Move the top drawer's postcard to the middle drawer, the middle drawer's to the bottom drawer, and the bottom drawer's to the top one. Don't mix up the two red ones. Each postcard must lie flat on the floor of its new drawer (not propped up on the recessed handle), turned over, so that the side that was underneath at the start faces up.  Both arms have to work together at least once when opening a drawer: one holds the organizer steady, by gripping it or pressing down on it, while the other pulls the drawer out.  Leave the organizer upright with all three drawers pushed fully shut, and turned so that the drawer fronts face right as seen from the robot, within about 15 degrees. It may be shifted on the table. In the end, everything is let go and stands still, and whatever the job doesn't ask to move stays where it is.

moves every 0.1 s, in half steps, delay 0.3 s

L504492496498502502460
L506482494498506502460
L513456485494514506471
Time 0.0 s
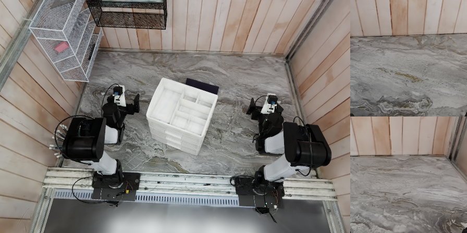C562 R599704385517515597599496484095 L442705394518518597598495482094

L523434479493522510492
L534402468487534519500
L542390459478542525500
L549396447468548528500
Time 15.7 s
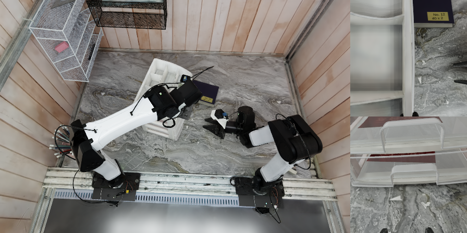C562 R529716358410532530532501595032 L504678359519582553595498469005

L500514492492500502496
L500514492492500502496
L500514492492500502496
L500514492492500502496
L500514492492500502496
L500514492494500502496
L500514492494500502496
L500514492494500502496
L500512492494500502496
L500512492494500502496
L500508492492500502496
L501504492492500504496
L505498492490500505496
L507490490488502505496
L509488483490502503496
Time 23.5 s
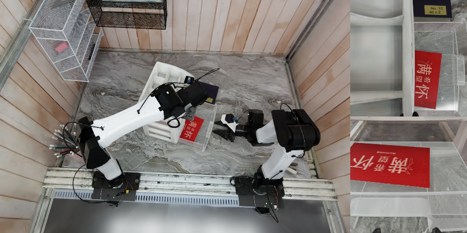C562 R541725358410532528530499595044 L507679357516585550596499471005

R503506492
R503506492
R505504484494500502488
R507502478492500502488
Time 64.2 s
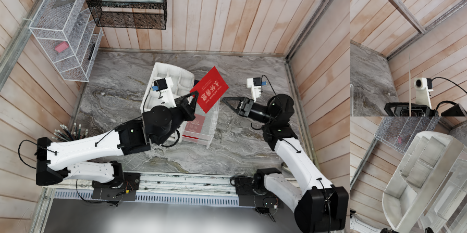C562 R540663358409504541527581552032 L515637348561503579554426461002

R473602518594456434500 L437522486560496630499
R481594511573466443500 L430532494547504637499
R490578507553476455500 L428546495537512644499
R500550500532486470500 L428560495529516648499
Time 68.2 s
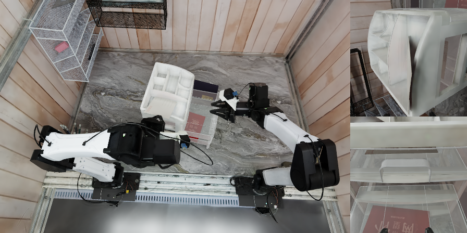C562 R533688362408533521522501597032 L485656332521556580488582445032

hold
hold
hold
hold
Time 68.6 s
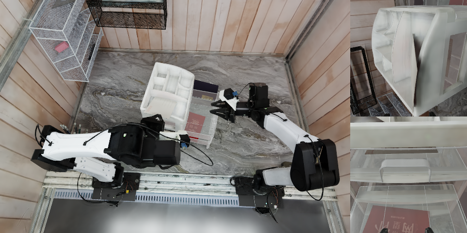C562 R533688362408533521522501597032 L485655333520555581488584447032

R488502501
R474504504
R442512510498500498500
R415520517
R411520524498506494500 L512500493500504500468
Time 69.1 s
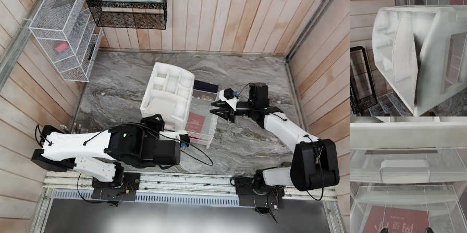C562 R532687362408532521522500598032 L485655333520555581488584447032

R422512533500510496500 L521498487500506500468
R444496538504514498500 L550494469500514500487
R456492537504514500500 L573492457500520500500
R464494530502512500500 L587492450500522500500
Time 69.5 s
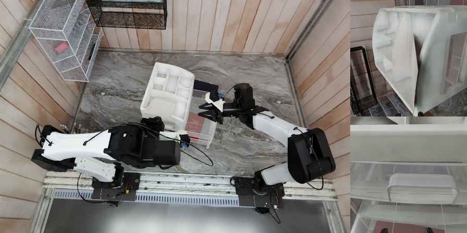C562 R519692361407534514516503599032 L486654332520555581488584447007

R466498528502510500500 L591494452498524500500
R473498524502510500500 L592506468498524500500
R481498519502510500500 L591518484496526500500
R489496517502510500511 L594538504492528502500
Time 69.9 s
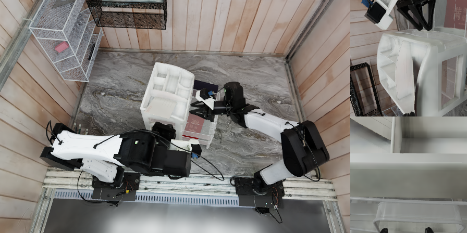C562 R511692364407534516517502598032 L497653325529555579482584449000

R493494516502508500511 L599554520490530505500
R495494514502508500518 L606568527488532507500
R497494514502506500512 L614568525488538505500
R497492512502506500516 L599554516490534503500
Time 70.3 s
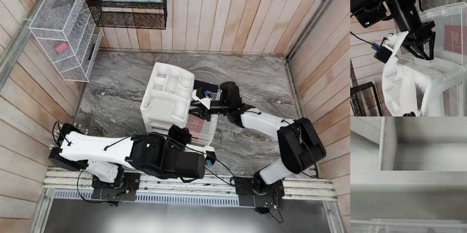C562 R508692365408535517519502598038 L509655324537555575477584450000

R495494510502504500510 L581538507492530499500
R494494506502504500514 L554522497492522497500
R494494502500502500510 L534514494494516496500
R504494502500502500509 L522514495494512498500
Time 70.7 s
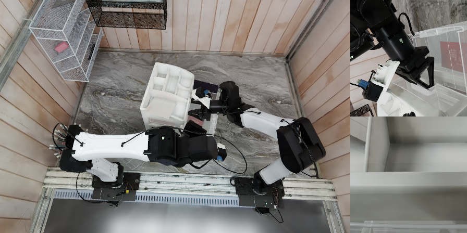C562 R508692366408535519521501598059 L522664329542559569467580450000

R514494497502500502508 L516516497496508500500
R538494492502500502508 L512516497496506500500
R559494486500500502508 L510518499496504500500
R581494477500498502508 L508516500
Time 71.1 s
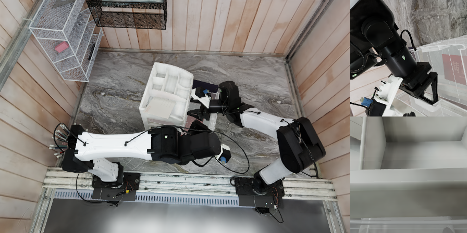C562 R508692367409536520522501598062 L526664329547559565465580452000

R593494474500498500508 L506510500
R594494472500498500508 L504504498
R592494470502498502508
R588494466502496502507
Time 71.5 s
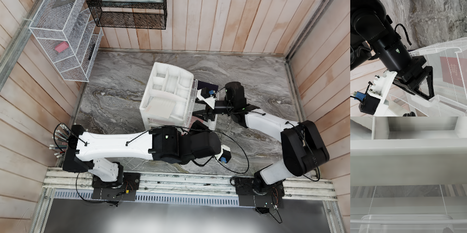C562 R515692366409535520522501598062 L527666329548560564464580451000

R584494463502496502507
R576492463502494502507
R568492462502494504507
R552492465502492504507
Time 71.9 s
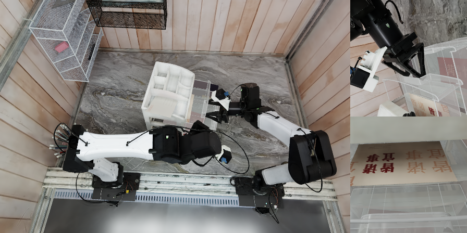C562 R529692364409536521524502597063 L527666329549561563464579451000

R540492467502492504507
R526492470502492504507
R518492473502492504507
R512492473502492504507
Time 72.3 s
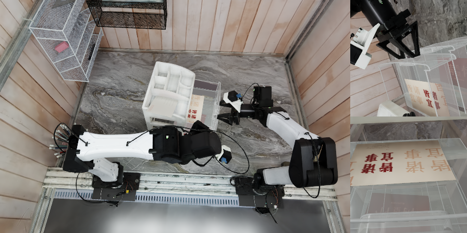C562 R540692362410537522524502597063 L527666329549561563464579451000

R510492473502492504507
R512490475502494506488
R515490477502494506488
R519490477500496506481
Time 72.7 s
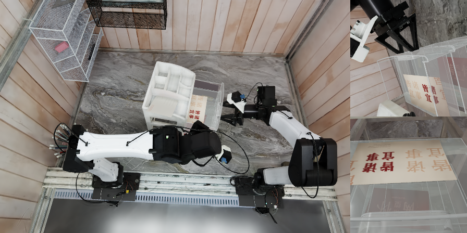C562 R542693361410537521524502597063 L527666329549561563464579451000

R521490477498496506490
R516494475496496506494
R500500500500500500500 L500500500
R500500500
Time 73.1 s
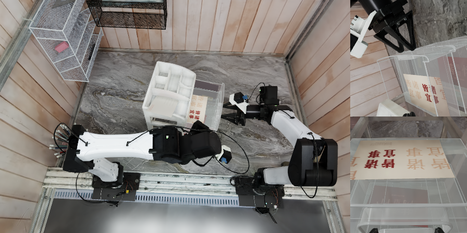C562 R544692361409536522523499597046 L527666329549561563464579451000

hold
R506504496
R505508492494502500500
R505510492494502500500
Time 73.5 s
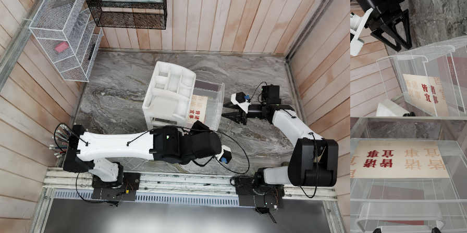C562 R545691362409536523523496597043 L527666329548561563464579451000

R505510492494502500500
R505510490492502500500
R503510488492500500500
R507504484488500503485 L503502514498504500500
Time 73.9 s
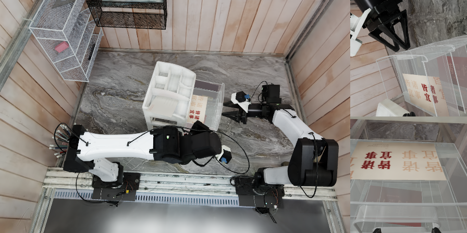C562 R545690362409536523523495597043 L527666329548561563464579451000

R513498479486500505485 L508506526496506502500
R513478477472506502478 L516518557492512504500
R509456477462512498485 L525528579486520507500
R499430484443524486492 L533538576487524509500
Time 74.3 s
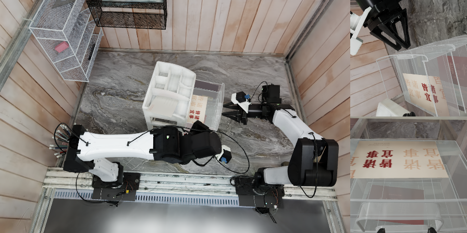C562 R546691361410536523524499597033 L527666330548561563464579451000

R495420488426536473500 L540544558486528507500
R489430487414544465500 L542544525490528503500
R489450483407550462500 L537544510494524498500
R483482481402564464517 L528544500496518496500
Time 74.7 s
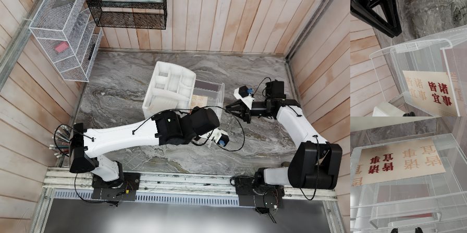C562 R547684361413543522531515594015 L527671344544567560460574446000

R477504487402576466517 L526542498498512496500
R469518490406588468510 L524534500500510494500
R468516500412596469500 L522528501500508494500
R466512508420598471500 L524520499500506494500
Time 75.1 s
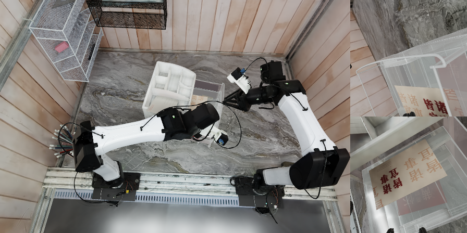C562 R542673361425564519553540575026 L530679346547570554454571447000

R469508512426598471500 L530516496500506494500
R473516510436590466500 L538510494500506494500
R476524507444582463500 L541506489500506494500
R488542503459560458500 L545502487498504496500
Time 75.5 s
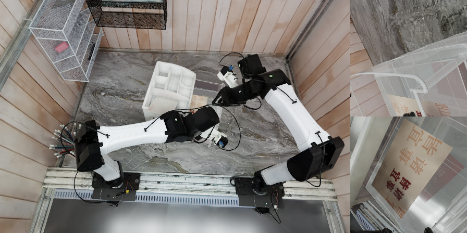C562 R534675361442581513580553528031 L532684347547570553454571447000

R498556500471542454500 L549498485498504496500
R506552500483526459500 L543492485
R508540501492516466500 L531492488
R510518503499510478500 L519492491
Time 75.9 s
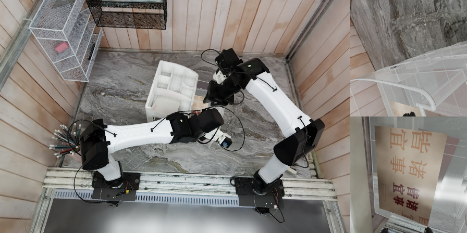C562 R528679363461592506591540486031 L536686347548569553454572448000

R510504505503506486500 L514492493
R508498505503504492500 L510492493
R506500504504502494500 L510492493
R502498504 L510492493
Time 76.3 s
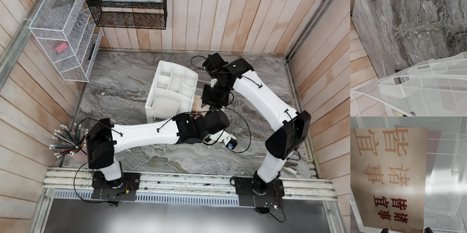C562 R528686362474597502594526477031 L540686346549569553455572448000

R502498504 L510494493
L506498494
L506500496
L506500496
